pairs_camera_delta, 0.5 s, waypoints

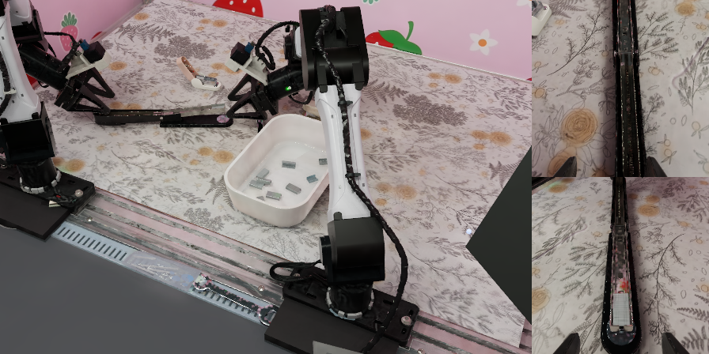R -66 -151 1252, -88 34 34, 2 -68 73, 58. L -336 -160 1262, 79 44 43, -3 73 -68, 49. Camera 795, -2 -73 -69

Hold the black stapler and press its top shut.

L: position x=+7 y=+7 z=-9 rotation rx=-3.3 ry=+2.5 rz=-3.0 grip=+1
